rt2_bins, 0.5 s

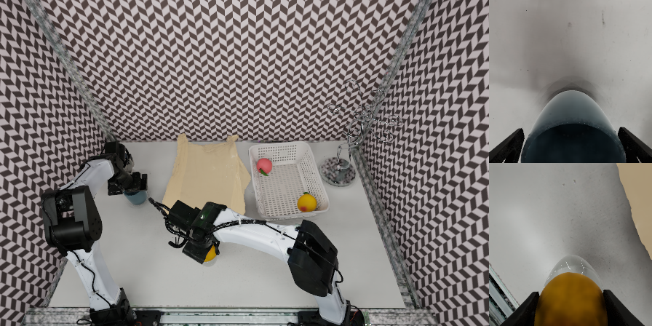R 195 89 114, 14 23 -96, 90 -44 3, 64. L 439 385 59, 25 5 -97, 18 -98 0, 92. Camera -109 -55 892, 63 1 -78, 0 -100 -1

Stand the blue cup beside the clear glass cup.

0 128 128 129 128 127 127 0 128 127 128 127 128 128 78
